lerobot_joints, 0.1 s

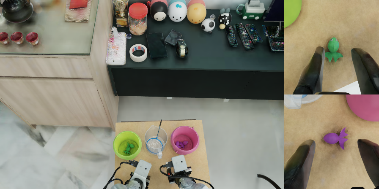R joints -24 -32 28 -15 61 45 -42, 278 -95 215, 64 13 -75, 19 -98 -1, 52. L joints -32 28 -34 -15 -72 54 47, 256 39 217, 49 -26 -83, -47 -88 0, 34. Camera 59 32 1295, 46 -1 -89, -5 -100 -2
{"right_j1.pos": -24.3, "right_j2.pos": -32.1, "right_j3.pos": 28.1, "right_j4.pos": -15.4, "right_j5.pos": 60.8, "right_j6.pos": 45.1, "right_j7.pos": -42.5, "right_grip.pos": 73, "left_j1.pos": -31.7, "left_j2.pos": 27.9, "left_j3.pos": -34.5, "left_j4.pos": -14.8, "left_j5.pos": -71.6, "left_j6.pos": 54.4, "left_j7.pos": 47.1, "left_grip.pos": 47}

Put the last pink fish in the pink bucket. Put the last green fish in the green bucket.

{"right_j1.pos": -26.2, "right_j2.pos": -31.9, "right_j3.pos": 29.0, "right_j4.pos": -12.1, "right_j5.pos": 59.4, "right_j6.pos": 44.4, "right_j7.pos": -39.9, "right_grip.pos": 73, "left_j1.pos": -34.0, "left_j2.pos": 28.0, "left_j3.pos": -35.6, "left_j4.pos": -11.4, "left_j5.pos": -69.7, "left_j6.pos": 54.1, "left_j7.pos": 43.5, "left_grip.pos": 48}
